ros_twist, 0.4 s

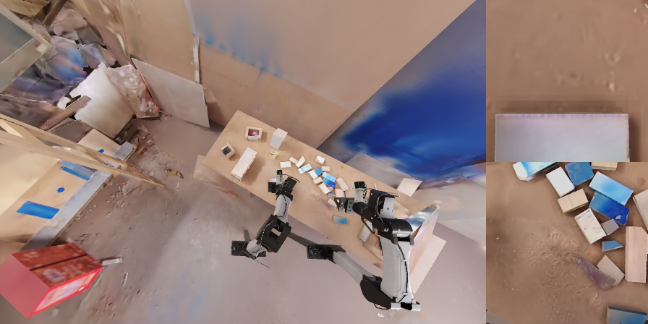R 291 -233 285, 44 1 -90, 2 -100 0, 92. L 405 53 23, 48 5 -88, 9 -100 -1, 91. Camera 215 279 1058, 31 1 -95, 4 -100 1

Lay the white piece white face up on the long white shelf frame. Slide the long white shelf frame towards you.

right_twist: {linear: {x: 0.031, y: 0.091, z: -0.070}, angular: {x: 0.01, y: 0.01, z: 0.05}}
right_gripper: {position: 0.092}
left_twist: {linear: {x: -0.040, y: 0.021, z: 0.070}, angular: {x: 0.06, y: 0.14, z: -0.15}}
left_gripper: {position: 0.092}
